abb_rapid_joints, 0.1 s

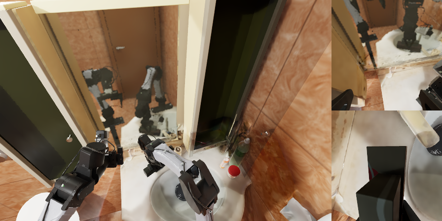R joints 38 106 82 -56 8 91, 313 -11 91, 21 -1 -98, -79 -59 -16, 34. L joints -23 53 67 -48 -19 -13, 280 176 317, 84 1 -54, 0 -100 -1, 92. Camera -69 -60 895, 71 -1 -71, -3 -100 -1
T_ROB_R: MoveAbsJ [37.7,106.2,82.1,-56.0,8.5,90.8], vmax, fine, tool0;
T_ROB_R: g_MoveTo 34.2;
T_ROB_L: MoveAbsJ [-23.1,53.0,66.7,-48.5,-19.1,-12.7], vmax, fine, tool0;
T_ROB_L: g_MoveTo 92.0;

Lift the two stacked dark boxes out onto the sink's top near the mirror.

T_ROB_R: MoveAbsJ [39.8,111.7,83.1,-51.8,10.3,92.4], vmax, fine, tool0;
T_ROB_R: g_MoveTo 29.0;
